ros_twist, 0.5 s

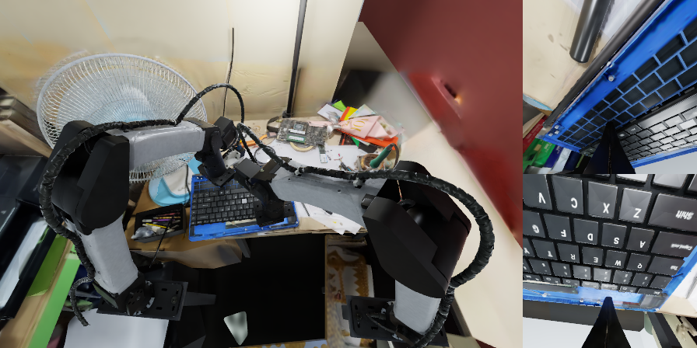R 222 -14 18, -2 -2 -100, 30 -95 2, 0. L 335 162 14, -1 1 -100, -58 -81 0, 0. Camera 17 -15 623, 51 7 -86, 7 -100 -4

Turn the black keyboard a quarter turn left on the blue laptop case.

right_twist: {linear: {x: 0.047, y: -0.012, z: -0.003}, angular: {x: 0.01, y: 0.00, z: 0.08}}
right_gripper: {position: 0.000}
left_twist: {linear: {x: -0.051, y: 0.018, z: -0.005}, angular: {x: -0.01, y: 0.01, z: 0.17}}
left_gripper: {position: 0.000}
